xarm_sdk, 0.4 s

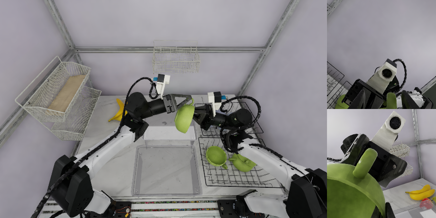R 298 -51 362, 21 96 19, 96 -17 -22, 7. L 312 -38 424, 17 -96 22, -70 4 72, 43. Camera -55 59 796, 64 -1 -76, -1 -100 1
right.set_servo_cartesian([298.0, -50.5, 361.8, -48.8, -73.1, -52.3])
right.set_gripper_position(63)
left.set_servo_cartesian([312.5, -38.0, 424.1, 72.7, -41.4, 21.9])
left.set_gripper_position(399)

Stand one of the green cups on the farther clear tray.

right.set_servo_cartesian([298.0, -50.5, 361.8, -48.9, -73.2, -52.2])
right.set_gripper_position(0)
left.set_servo_cartesian([312.5, -44.0, 428.2, 72.1, -41.6, 22.0])
left.set_gripper_position(409)
